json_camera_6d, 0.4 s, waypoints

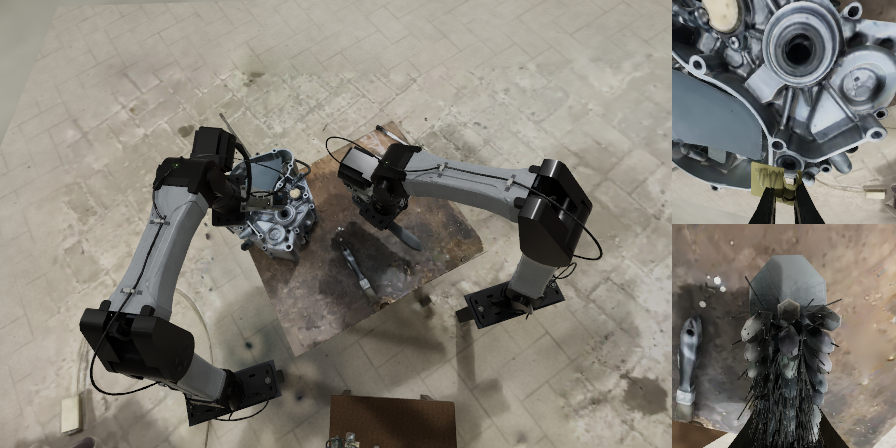R 107 -16 828, 3 31 95, 65 -73 21, 28. L -206 -34 777, 5 15 99, 4 99 -15, 15. Camera 865, -7 -33 -94
{"right": {"position": [0.107, -0.016, 0.828], "rotation": [-0.755, -0.615, 0.228, 0.655, -0.725, 0.213], "gripper": 0.028}, "left": {"position": [-0.206, -0.034, 0.777], "rotation": [0.998, -0.051, -0.041, 0.044, 0.987, -0.152], "gripper": 0.015}}

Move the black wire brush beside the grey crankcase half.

{"right": {"position": [0.099, -0.035, 0.850], "rotation": [-0.605, -0.745, 0.280, 0.796, -0.577, 0.183], "gripper": 0.023}, "left": {"position": [-0.183, 0.029, 0.748], "rotation": [0.979, -0.205, -0.006, 0.203, 0.975, -0.089], "gripper": 0.010}}
